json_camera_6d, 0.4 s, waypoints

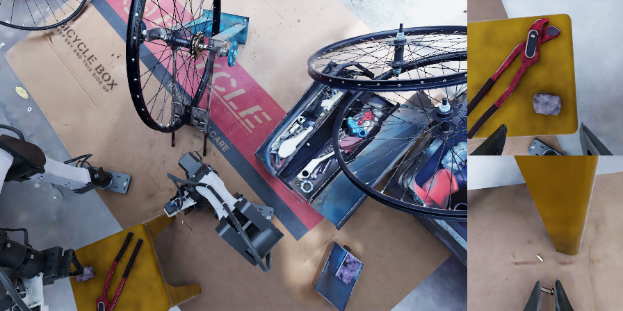R -162 186 968, -50 65 57, -61 -73 31, 12. L -406 288 689, 24 57 78, -95 29 7, 74. Camera 1013, -11 -18 -98
{"right": {"position": [-0.162, 0.186, 0.968], "rotation": [-0.617, 0.191, -0.763, -0.607, -0.733, 0.308], "gripper": 0.012}, "left": {"position": [-0.406, 0.288, 0.689], "rotation": [0.190, 0.764, -0.617, -0.953, 0.294, 0.070], "gripper": 0.074}}

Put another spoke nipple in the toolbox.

{"right": {"position": [-0.110, 0.071, 0.923], "rotation": [-0.880, 0.100, -0.465, -0.239, -0.938, 0.250], "gripper": 0.007}, "left": {"position": [-0.406, 0.288, 0.689], "rotation": [0.191, 0.764, -0.617, -0.953, 0.294, 0.070], "gripper": 0.074}}
